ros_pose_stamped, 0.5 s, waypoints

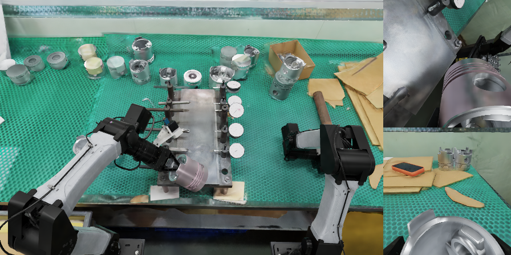R 336 -486 68, -2 -99 -11, -100 2 0, 94. L 214 99 205, -11 -75 -65, -55 -49 67, 12. Camera -82 47 857, 56 1 -83, 2 -100 0
right_pose: {position: {x: 0.3359, y: -0.4862, z: 0.0678}, orientation: {x: 0.522, y: -0.534, z: 0.466, w: 0.475}}
right_gripper: {position: 0.0940}
left_pose: {position: {x: 0.2135, y: 0.0992, z: 0.2049}, orientation: {x: 0.862, y: -0.285, z: 0.071, w: 0.414}}
left_gripper: {position: 0.0119}

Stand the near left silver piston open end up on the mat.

right_pose: {position: {x: 0.3123, y: -0.4377, z: 0.1496}, orientation: {x: 0.583, y: -0.476, z: 0.482, w: 0.449}}
right_gripper: {position: 0.0946}
left_pose: {position: {x: 0.2088, y: 0.0821, z: 0.2344}, orientation: {x: 0.820, y: -0.297, z: 0.083, w: 0.483}}
left_gripper: {position: 0.0000}
